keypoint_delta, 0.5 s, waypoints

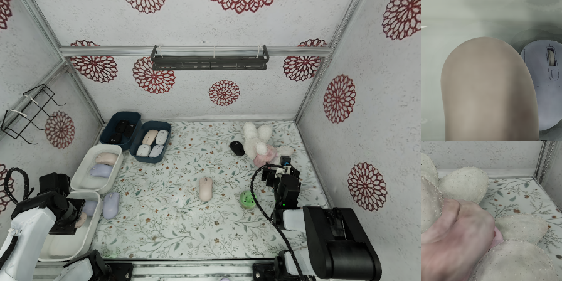R 281 673 422, 18 24 95, 98 -7 -16, 91. L -487 692 214, -35 93 12, -1 -14 99, 59. Camera 796, 0 77 64, 100 0 0

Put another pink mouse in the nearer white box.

R500500500500499500500500500 L495548503492497489493496517
